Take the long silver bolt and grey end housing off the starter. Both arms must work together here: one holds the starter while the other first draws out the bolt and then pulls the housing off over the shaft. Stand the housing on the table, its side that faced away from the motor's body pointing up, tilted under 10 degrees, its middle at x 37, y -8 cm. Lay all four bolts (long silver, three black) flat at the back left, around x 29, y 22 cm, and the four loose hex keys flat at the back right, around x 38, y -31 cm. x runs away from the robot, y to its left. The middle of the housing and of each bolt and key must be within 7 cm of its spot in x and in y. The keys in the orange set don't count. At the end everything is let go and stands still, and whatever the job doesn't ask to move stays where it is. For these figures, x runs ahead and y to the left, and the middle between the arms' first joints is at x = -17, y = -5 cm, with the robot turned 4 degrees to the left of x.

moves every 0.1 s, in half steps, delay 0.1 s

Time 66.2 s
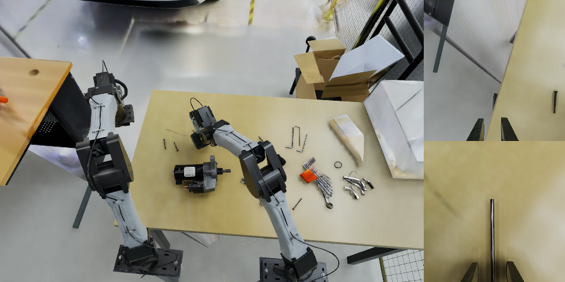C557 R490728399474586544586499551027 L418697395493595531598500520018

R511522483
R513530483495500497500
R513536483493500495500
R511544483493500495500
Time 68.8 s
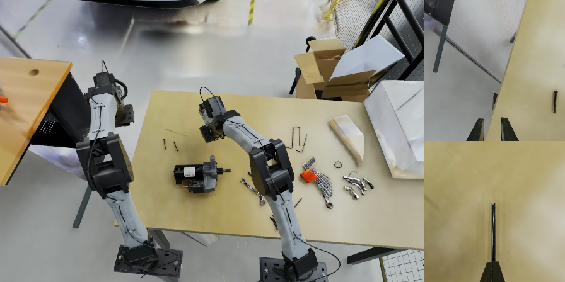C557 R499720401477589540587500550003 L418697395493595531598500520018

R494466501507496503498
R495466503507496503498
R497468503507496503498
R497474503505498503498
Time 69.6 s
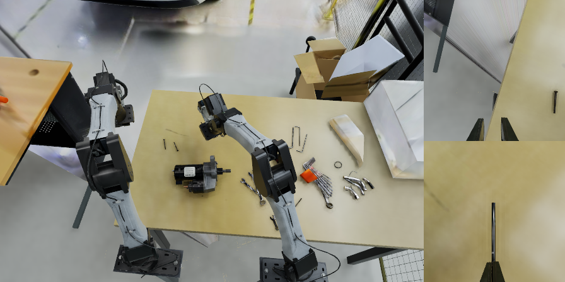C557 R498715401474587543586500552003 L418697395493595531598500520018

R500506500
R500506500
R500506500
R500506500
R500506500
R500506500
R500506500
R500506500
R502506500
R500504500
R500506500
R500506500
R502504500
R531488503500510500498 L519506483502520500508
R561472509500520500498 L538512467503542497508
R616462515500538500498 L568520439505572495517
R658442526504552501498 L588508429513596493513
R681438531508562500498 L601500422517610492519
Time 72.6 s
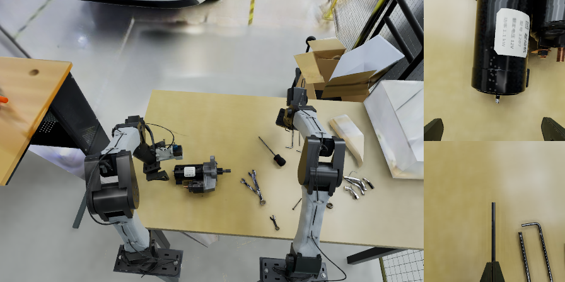C557 R583719413517585549593502464003 L461713357545590502508498400092

R510568490491502498498 L522488487506512492500
R510548490493502497498 L522488487505508493500
R510534491493502497498 L520488489505508493500
R510528490493502497498 L516490490503506493500
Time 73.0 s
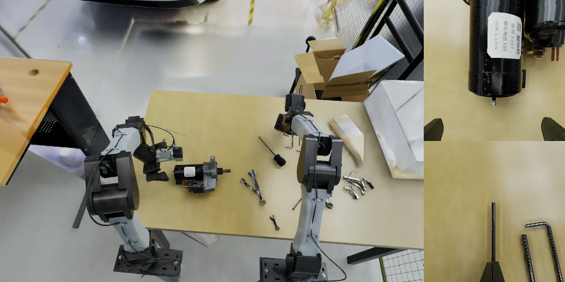C557 R583725413517586548593502464003 L462712356546589502504500400092

R510526491493502497498 L511496493
R510526490493502497498 L507500494
R510526491493502497498 L503500497
R510522491495502497514
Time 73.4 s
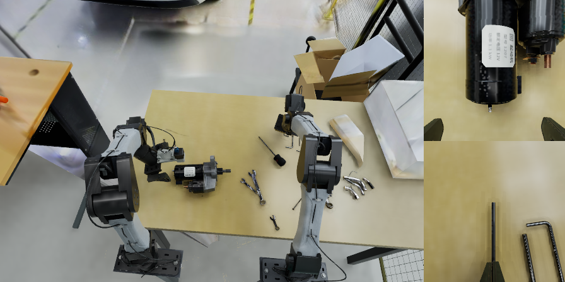C557 R583726412517586548593502464003 L464712355548588502502501400092

R509516494497502497511
R509506496497502497507
R506502499
hold
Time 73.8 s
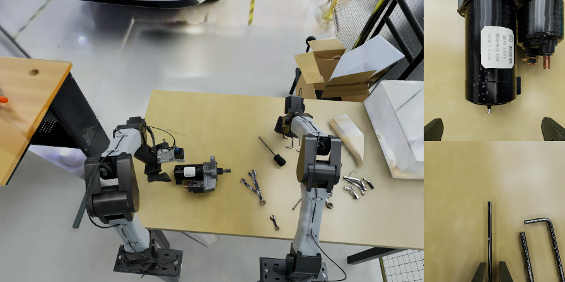C557 R584728411518587546593500463014 L464712355548588502502501400092

hold
R500490502
R500484502
R498450502
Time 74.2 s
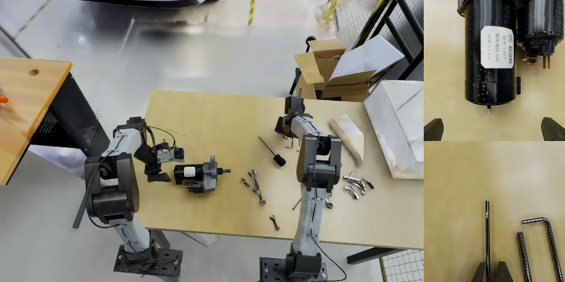C557 R584728411519587545593499463014 L464712355548588502502501400092

R499416506
R499396486508504500500
R498378472518508498500
R496378419520514498500
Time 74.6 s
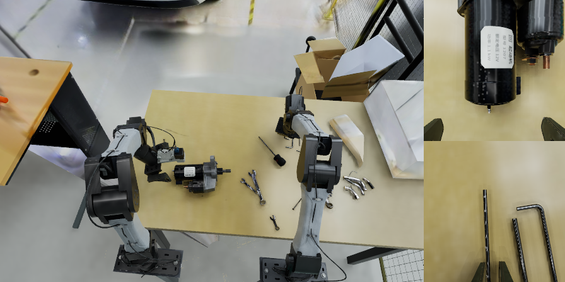C557 R584724406519590540593497462014 L464712355548588502502501400092

R493388380520520498500
R490418355518524498507
R490444348516528498507
R487460345514528499507
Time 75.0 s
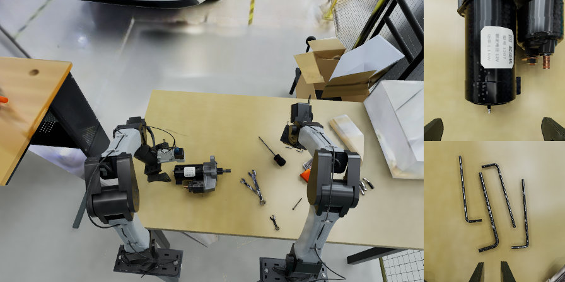C557 R585714382526587542588497453020 L464712355548588502502501400092

R483466346516528498500
R482466348518528500505
R486466349518528500500
R489480351518530498506
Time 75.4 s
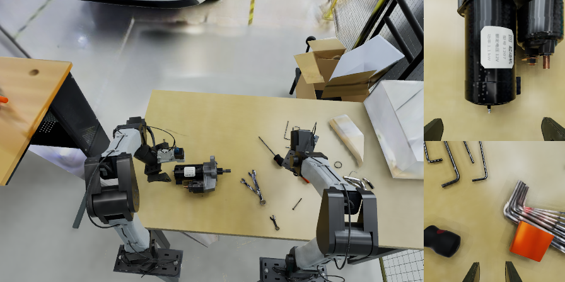C557 R583711354532585541582497442027 L464712355548588502502501400092

R488496349516530498500
R491536381514524499500
R496566417513518501500
R498574455508512500500
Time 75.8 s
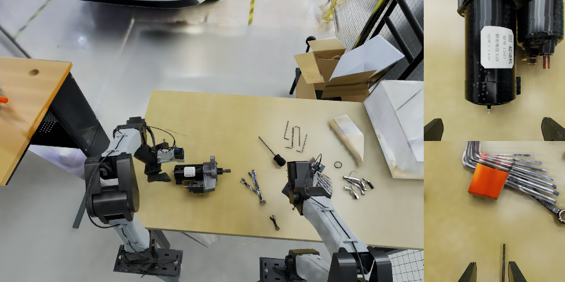C557 R582719331538583541575498433031 L464712355548588502502501400092

R496566474506506501500
R496534493506504501500
R494516491
R494500499
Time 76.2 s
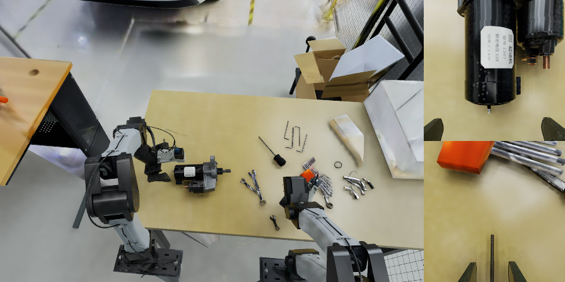C557 R582726328539583540573498432031 L464712355548588502502501400092

R495496503506502501500
R495496503
R494496501
R496496501
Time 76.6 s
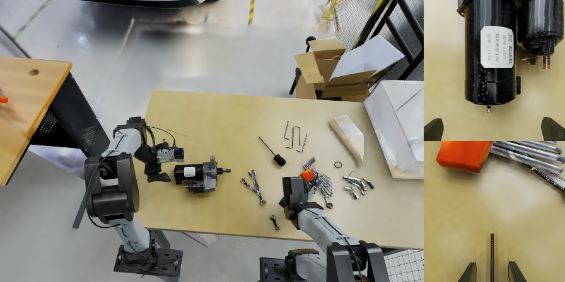C557 R581726328539582541573499432031 L464712355548588502502501400092

R498496502
R498494502
R498496502
hold
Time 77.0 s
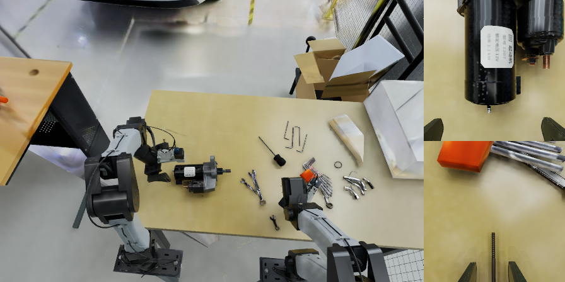C557 R581725329539582542573500431031 L464712355548588502502501400092

hold
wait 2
R499506496 L514522499
R498514490 L527544500498502500500
R497518488 L538562494
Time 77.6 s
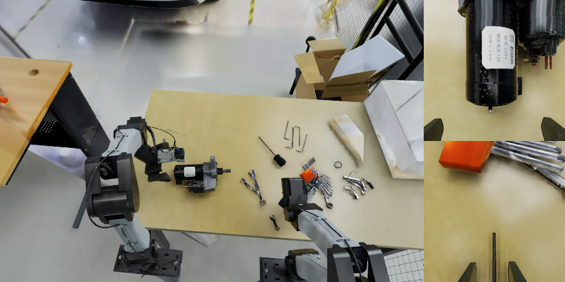C557 R581726328539582542573500432031 L465713356548588503501503400092

R498518490 L536570488492500500500
R499516494 L529572483487498499500
R500520492 L524566480485498499500
R500522492 L515548484487498499500
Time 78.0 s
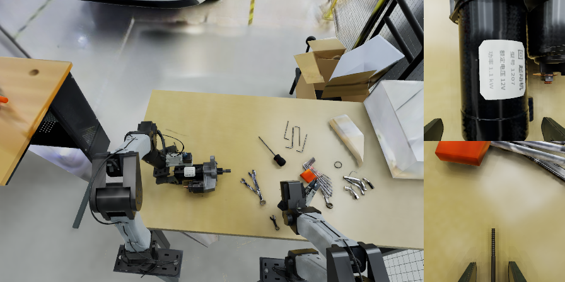C557 R580728328539581544573502432031 L471721356548588504500504400092

R500524492494500499500 L509534486490498500500
R499522488492500502500 L503526487490498500500
R498522484490500502500 L503526487492498500500
R496522482489498505500 L501524487492500500500
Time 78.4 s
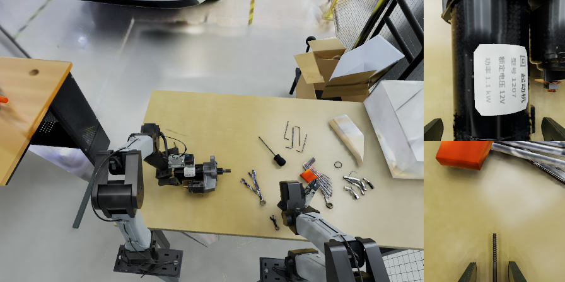C557 R581728329541579545573502431031 L471722356547588503501503400092

R496522482489498505500 L501524487492500500500
R496522482489498505469 L502520489492500500460
R496522482489498505469 L503512493496500499460
R493520485491498504491 L501506496498500500460
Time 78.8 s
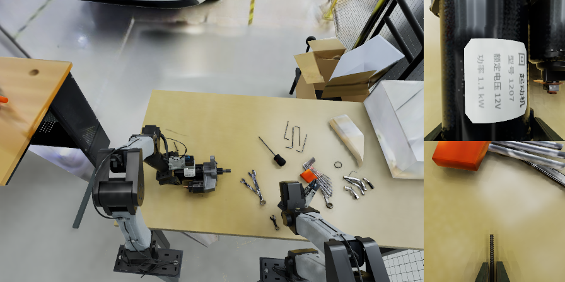C557 R582728329542579545572501431003 L472724355547588501501500400073

R493520485491498504500 L501506496498500500460
R495518487491498506500 L501506496498500500460
R493516487493498506500 L501506496
R497502495493498506498 L501508496
R498488500491496504498 L501512496
R493458506493496506498 L501512496
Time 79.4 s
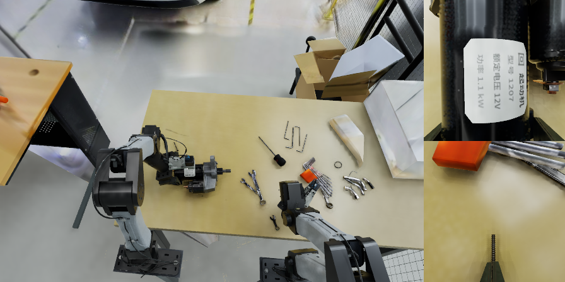C557 R582728328542580543572500431003 L472724355547588501501500400073

R492432510497496505498 L501512496
R475416536507498505498 L501512496
R463406564515500503498 L501512496
R454430568517500502498 L501512496
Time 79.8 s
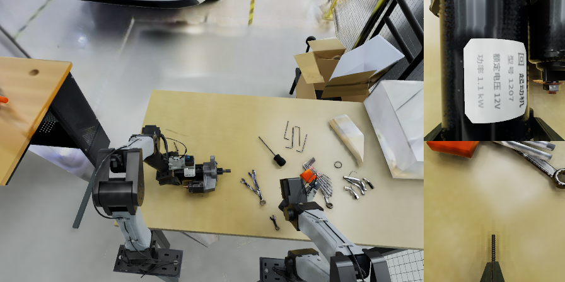C557 R578722326538585537574496433003 L472724355547588501501500400073

R458458561516504500498 L501512496
R476474540512506499498 L501512496
R491472533512508497498 L501512496
R499466533514508499498 L501512496
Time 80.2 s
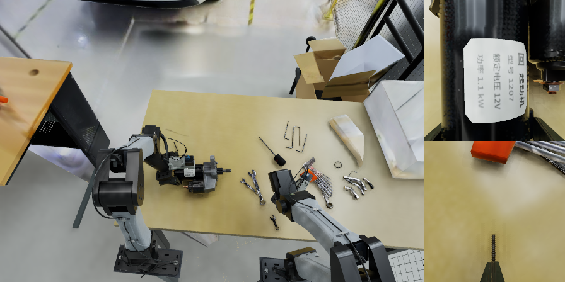C557 R573721330537585538574497433003 L472724355547588501501500400073

R499466533514504497498 L501512496
R501468531512504497498 L501512496
R500468529512502497498 L501512496
R499474523510502498498 L501512494
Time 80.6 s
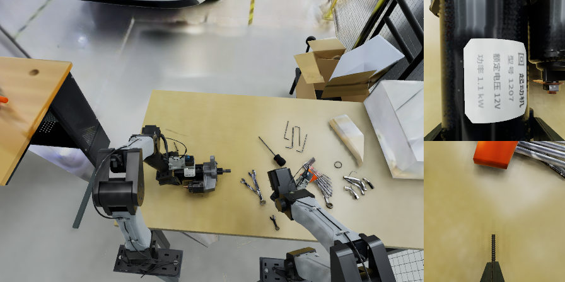C557 R573718332538583540573499432003 L472724355547588501501500400073

R501486512 L501512496
R499492506 L501512496
R500496502 L501512494
L501512496
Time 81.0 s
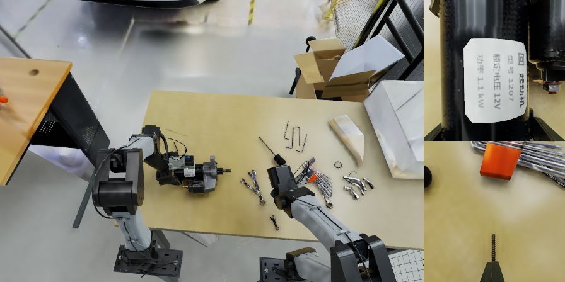C557 R573717334539582541573500431003 L472724355547588501501500400073

L501512496
L501512496
L501512496
R504490536500488500498 L501512496
R510480572500476500498 L501512496
R490478611498456498498 L501512496
R469486626491438498498 L501512496
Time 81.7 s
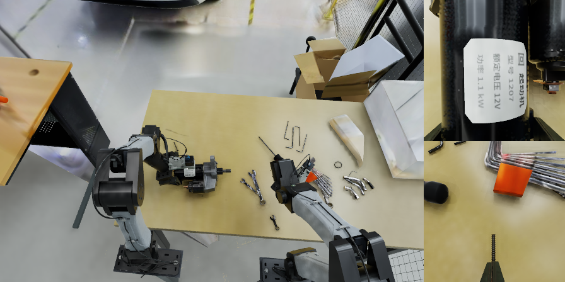C557 R574712345537580548577503436003 L472724355547588501501500400073

R418500617489426496498 L501512496
R384506604489422498498 L501512496
R356514590489422498498 L501512496
R343514587492424500498 L501512496
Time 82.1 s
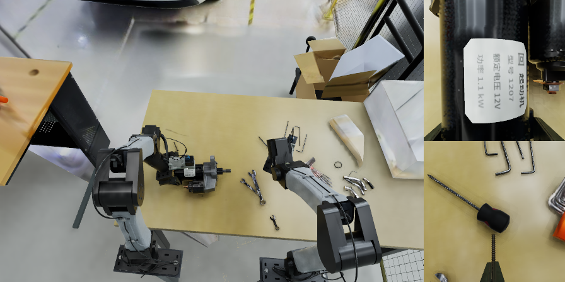C557 R559711365520580556594500466003 L472724355547588501501500400073

R340514583494426499498 L501512494
R342514583494428499498 L501512496
R344516581496428499498 L501512496
R344516581496428499498 L501512496
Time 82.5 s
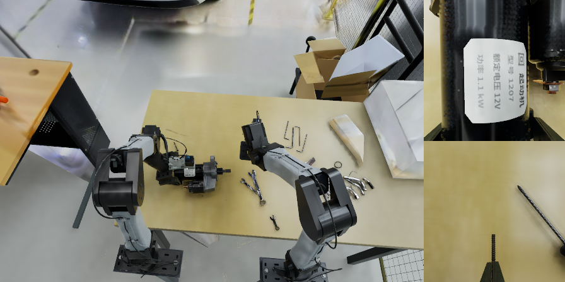C557 R534710381500580560600500500003 L472724355547588501501500400073

R343520577493428497498 L501512496
R343520575493428497498 L501512496
R342522573494426499498 L501512496
R342524571494426499498 L501512496
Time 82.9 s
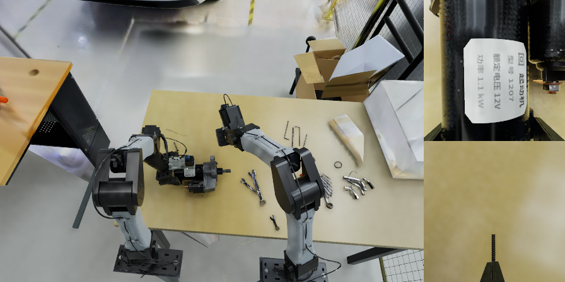C557 R510710397483581556595498532003 L472724355547588501501500400073

R337530558494422499498 L501512494
R332538544496418501498 L501512496
R341558497496422501498 L501512496
R355572459497428503498 L501512494
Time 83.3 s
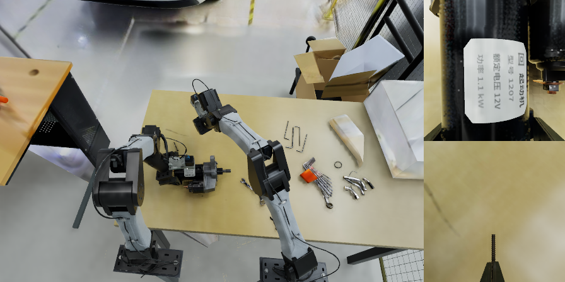C557 R485713408465581547578497563003 L472724355547588501501500400073

R397578443494446501498 L501512496
R432574452494460501498 L501512496
R467568473494476501498 L501512496
R492576481492484500498 L501512496
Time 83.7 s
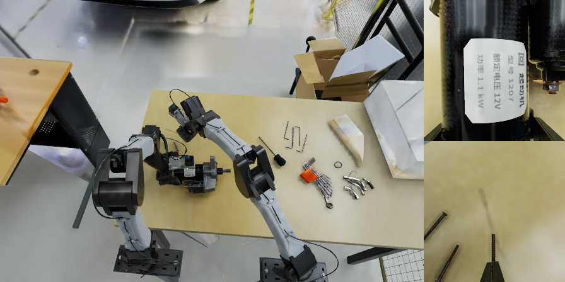C557 R471718403456580540563496578003 L472724355547588501501500400073

R502578483489490498498 L501512496
R507578478485490497498 L501512496
R507570478485492497516 L501512494
R508562480487492497516 L501512496
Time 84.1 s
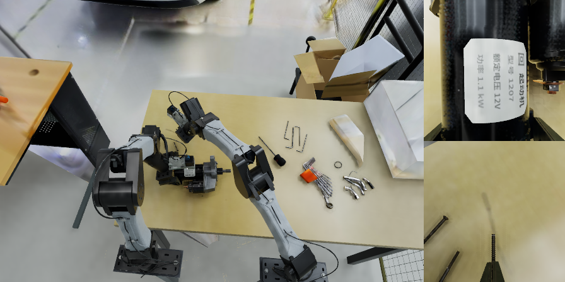C557 R470720403455580540562495578007 L472724355547588501501500400073

R508560480487492497511 L501512496
R508560480487492497500 L501512496
R506552482489494498500 L501512496
R503534487492496500500 L501512496
